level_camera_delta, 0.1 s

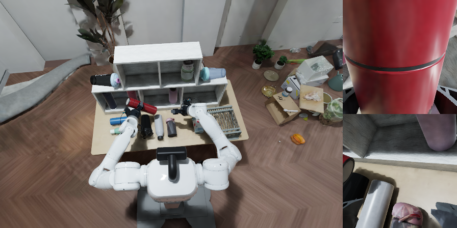R 40 1191 699, -57 70 42, 82 46 34, 79. L -228 1149 731, 14 34 93, 59 -79 19, 63. Camera 1361, 0 87 50, 100 0 0

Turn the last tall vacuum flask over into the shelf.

R521505510491494478500 L466496504503502522459
